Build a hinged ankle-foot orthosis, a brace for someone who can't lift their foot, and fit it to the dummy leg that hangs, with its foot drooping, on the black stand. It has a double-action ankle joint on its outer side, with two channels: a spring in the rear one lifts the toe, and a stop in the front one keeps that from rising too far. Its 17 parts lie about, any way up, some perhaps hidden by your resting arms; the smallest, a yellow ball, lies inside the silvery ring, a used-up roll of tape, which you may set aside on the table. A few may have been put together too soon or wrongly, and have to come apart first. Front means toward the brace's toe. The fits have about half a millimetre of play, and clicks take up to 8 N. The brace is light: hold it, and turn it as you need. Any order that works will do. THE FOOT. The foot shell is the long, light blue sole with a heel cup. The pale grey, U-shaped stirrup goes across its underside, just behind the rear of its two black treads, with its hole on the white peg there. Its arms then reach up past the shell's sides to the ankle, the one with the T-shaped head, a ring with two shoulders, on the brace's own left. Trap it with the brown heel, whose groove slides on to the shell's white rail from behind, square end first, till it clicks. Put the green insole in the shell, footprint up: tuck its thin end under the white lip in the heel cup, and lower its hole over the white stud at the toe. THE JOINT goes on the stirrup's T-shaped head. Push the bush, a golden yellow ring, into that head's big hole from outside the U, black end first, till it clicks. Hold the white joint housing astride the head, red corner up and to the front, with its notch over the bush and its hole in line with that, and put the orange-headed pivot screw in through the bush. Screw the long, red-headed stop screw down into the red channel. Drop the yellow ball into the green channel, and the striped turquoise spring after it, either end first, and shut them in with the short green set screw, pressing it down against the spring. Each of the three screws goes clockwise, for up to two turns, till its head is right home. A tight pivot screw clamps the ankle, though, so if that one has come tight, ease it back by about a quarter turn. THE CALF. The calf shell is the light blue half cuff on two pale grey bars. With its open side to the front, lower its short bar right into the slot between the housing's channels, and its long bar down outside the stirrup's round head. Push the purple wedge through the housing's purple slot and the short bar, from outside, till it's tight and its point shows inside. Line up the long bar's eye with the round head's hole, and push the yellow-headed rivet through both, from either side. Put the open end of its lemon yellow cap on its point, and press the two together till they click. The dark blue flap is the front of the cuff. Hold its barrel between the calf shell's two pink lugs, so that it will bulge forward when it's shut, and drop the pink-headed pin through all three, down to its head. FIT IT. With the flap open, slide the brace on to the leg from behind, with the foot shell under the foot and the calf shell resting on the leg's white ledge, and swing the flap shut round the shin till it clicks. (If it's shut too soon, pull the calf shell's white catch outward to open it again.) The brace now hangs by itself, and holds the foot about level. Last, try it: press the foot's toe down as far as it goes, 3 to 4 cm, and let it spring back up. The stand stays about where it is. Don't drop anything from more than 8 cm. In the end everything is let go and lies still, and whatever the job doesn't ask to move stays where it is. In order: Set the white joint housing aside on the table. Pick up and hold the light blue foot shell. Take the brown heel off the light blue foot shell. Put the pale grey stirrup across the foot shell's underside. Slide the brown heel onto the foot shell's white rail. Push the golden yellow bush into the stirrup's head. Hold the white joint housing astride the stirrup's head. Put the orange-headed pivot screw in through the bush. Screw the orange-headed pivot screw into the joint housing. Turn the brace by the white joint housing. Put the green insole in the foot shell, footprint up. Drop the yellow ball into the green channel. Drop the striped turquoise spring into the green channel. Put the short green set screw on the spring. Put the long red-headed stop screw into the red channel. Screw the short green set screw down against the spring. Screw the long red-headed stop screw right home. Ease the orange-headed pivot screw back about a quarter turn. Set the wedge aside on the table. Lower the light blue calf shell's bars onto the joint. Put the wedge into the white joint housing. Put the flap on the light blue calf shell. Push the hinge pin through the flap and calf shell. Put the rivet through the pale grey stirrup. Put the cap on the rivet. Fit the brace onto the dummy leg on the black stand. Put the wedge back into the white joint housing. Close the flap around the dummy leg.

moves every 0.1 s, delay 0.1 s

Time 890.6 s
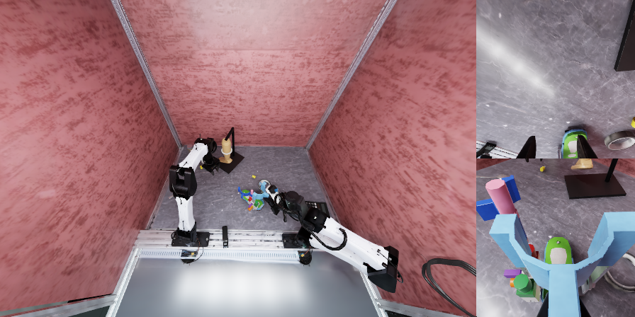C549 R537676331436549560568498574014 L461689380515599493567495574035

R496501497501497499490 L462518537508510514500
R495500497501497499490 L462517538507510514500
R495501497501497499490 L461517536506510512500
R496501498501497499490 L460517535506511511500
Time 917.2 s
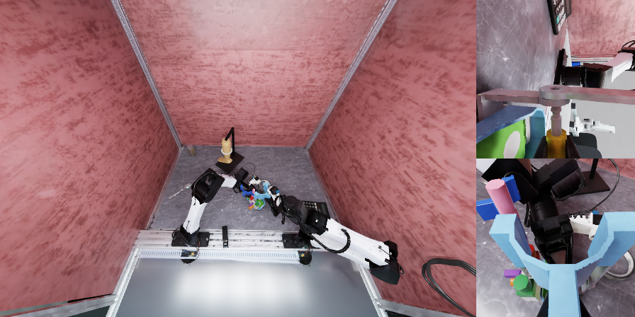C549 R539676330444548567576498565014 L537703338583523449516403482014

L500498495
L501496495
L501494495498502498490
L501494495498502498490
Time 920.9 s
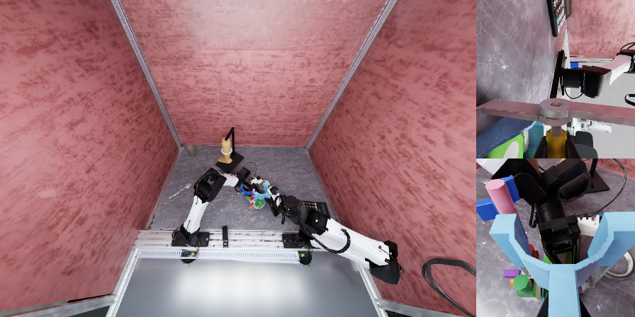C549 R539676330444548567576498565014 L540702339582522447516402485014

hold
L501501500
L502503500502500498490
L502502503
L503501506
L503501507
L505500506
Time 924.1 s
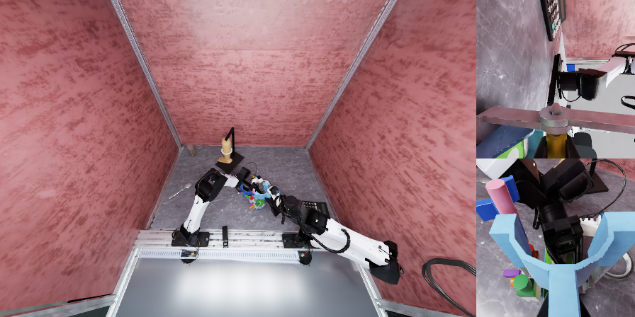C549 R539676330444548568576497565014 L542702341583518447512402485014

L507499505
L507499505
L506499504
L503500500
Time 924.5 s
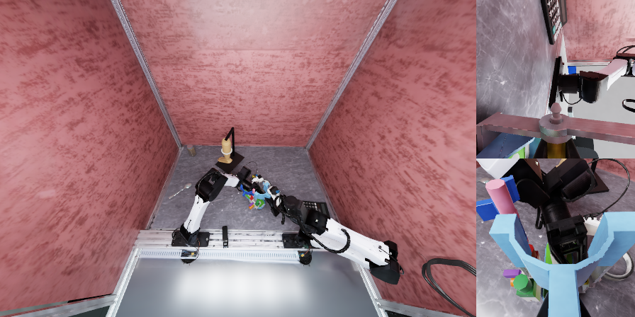C549 R539676330444548568576497565014 L543702342583519448512402484014

L503499500
L502500500
R499494499 L502497501
R498488499 L501495502501499499490
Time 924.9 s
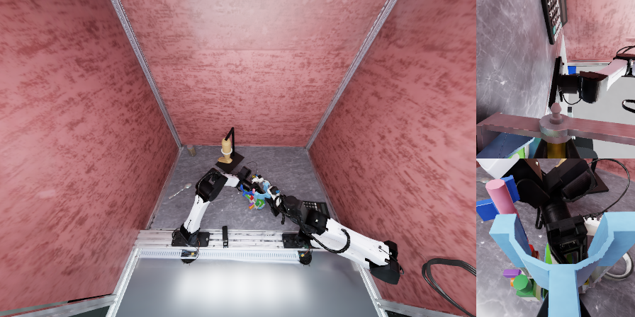C549 R539676330444548568576497565014 L543702342583519448513402484014

R496484499 L497494502
R493480498500498502490 L493493503501497499490
R487481498501497503490 L486494503502496499490
R483481497501496504490 L480494502502494499490
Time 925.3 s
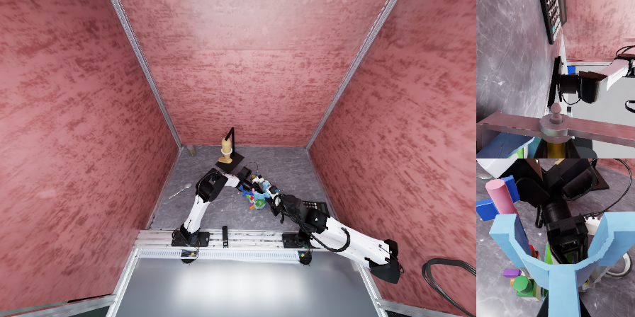C549 R539676330446552566576495565014 L543702341583518448512402484014

R477481496502494505490 L473495501501493500490
R474480497502494507490 L469496501500492501490
R471480497501493508490 L466496503499491501490
R469480498501493509490 L464497503499490501490
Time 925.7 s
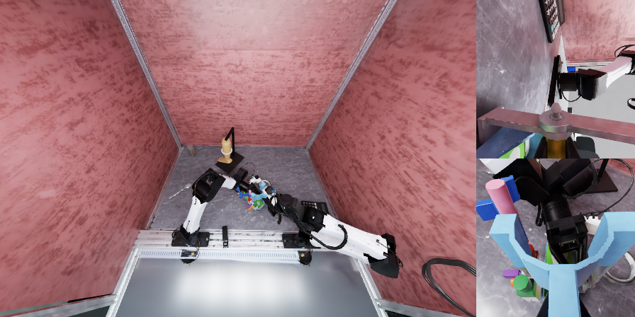C549 R533676329443553563571492570014 L537701340586518452511402484014

R468480498500493509490 L463497503499490501490
R468480497501493509490 L463497503500490501490
R470480497501494509490 L466497503500490501490
R472480497500495509490 L468497503500491501490
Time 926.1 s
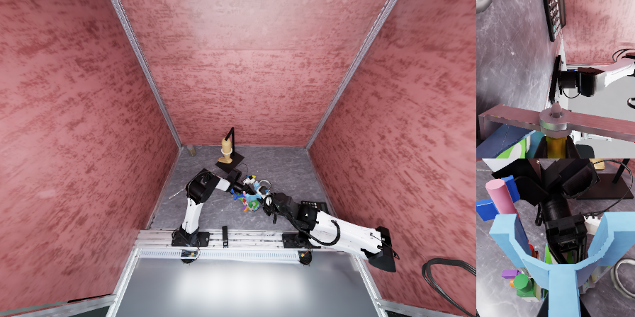C549 R526676329439553559565492575014 L528701340589518458513402485014

R479480498500497509490 L476497504500493501490
R482483499500498509490 L479499504500494501490
R484486498500498509490 L481500504501494500490
R484488498500498509490 L480500503501494500490
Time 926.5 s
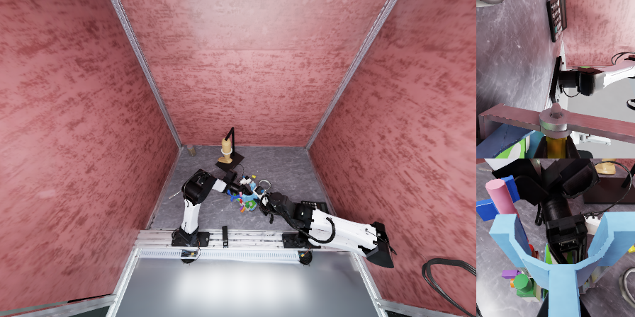C549 R522676329437553557563492577014 L525701340590518461513402486014

R486491498500498509490 L483501503501495500490
R488494498500498509490 L486502503500495501490
R490497497499498508490 L487503502499496501490
R490498497499499508490 L488503501499496501490
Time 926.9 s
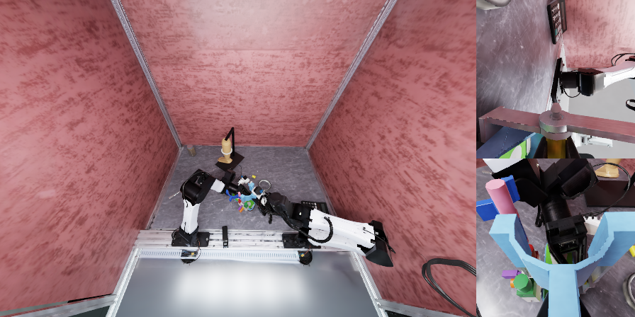C549 R520676329436551557563493577014 L523701341591518463513402485014

R491498497499499507490 L489503500499497501490
R492497497498499506490 L490503500499497501490
R492497496498499506490 L491502499499497501490
R492497496498499506490 L491502499499498501490
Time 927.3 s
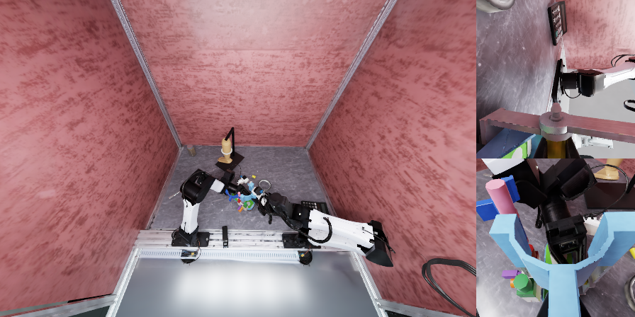C549 R520676329435550557563493577014 L522701341591518464513402485014

R493497496498499506490 L491502499499498502490
R493497496498499505490 L492502499498498502490
R493497497498499505490 L492502498498498502490
R494497497498499505490 L494502499
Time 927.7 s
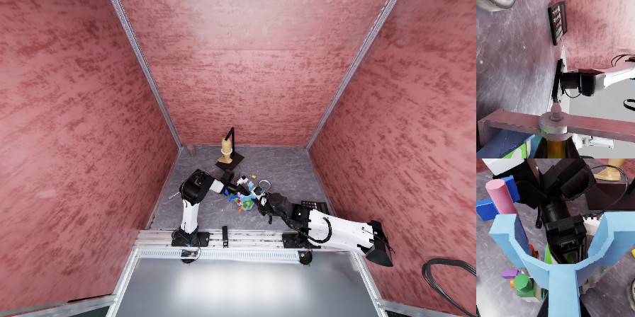C549 R519676329434549556562494578014 L521702341592518464513402485014

R496497498498500504490 L497502500
R497497498498501504490
R498497498499501503490
R498497498499500503490
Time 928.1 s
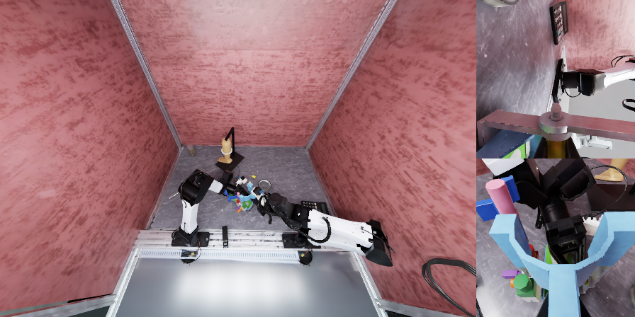C549 R519676329433549556562496578014 L520702340592518465514402486014

R498496499
R498497499
R498498499
R498497499
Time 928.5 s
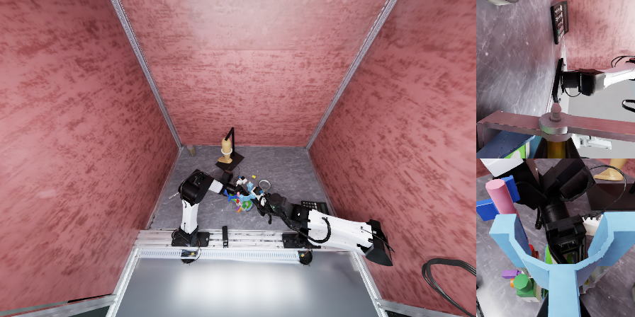C549 R518676329433549556563497578014 L520702340592518465515402487014

R498498499
R498498499
R498498499
R498498499
R498498499
R499498499
R499498500
R499498500
hold
R499499499500500500514
R499498499500500500514
R499498500500500500512
R502496505502502500500
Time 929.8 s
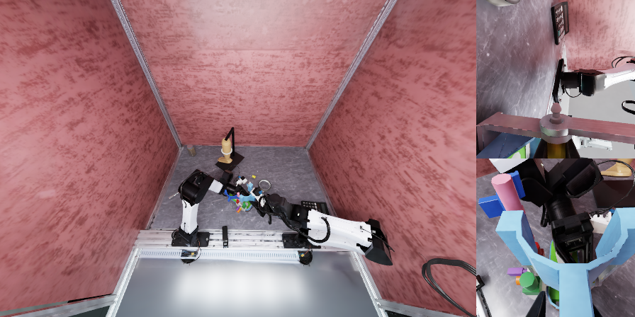C549 R518678327432550553561499579027 L520702341592518465515402487014

R502495505503502500500
R502495505503502500500
R502495505503502500500
R502495505503502501500
R508490500503502501500
R513487496503502501500
R515484493502502501500
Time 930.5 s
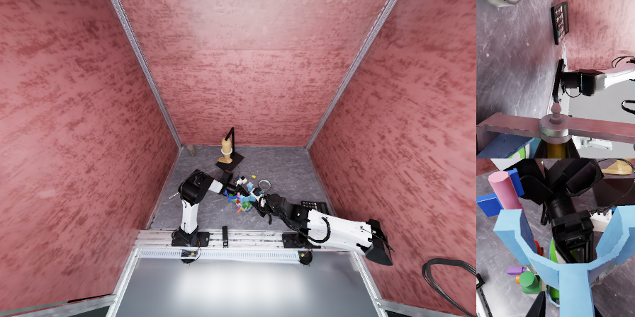C549 R519677326432551553561498579027 L520702341592519465515402486014

R511487496502502501500
R509489497
R507488498
R507486498502502502500
